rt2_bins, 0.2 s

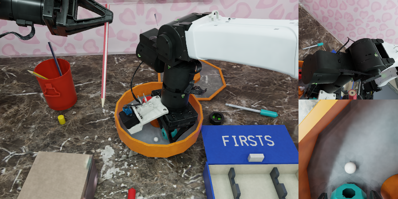R 315 -49 78, -6 7 -100, 95 31 -4, 45. L 358 72 339, 4 -97 -22, -70 -19 69, 6. Camera -56 19 543, 71 -4 -70, -6 -100 0

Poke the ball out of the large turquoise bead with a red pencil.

0 127 123 144 125 132 126 138 128 128 128 128 128 128 255
